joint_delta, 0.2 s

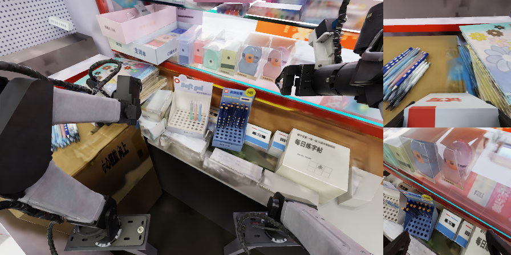R joints -17 51 66 -49 -14 -11, 271 -271 378, 84 0 -55, 1 -100 2, 93. L joints -9 87 43 0 -59 -39, 359 321 212, 50 79 -36, 85 -53 0, 83. Camera -91 10 605, 67 -2 -74, -2 -100 1

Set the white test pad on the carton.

L469524481415519392498
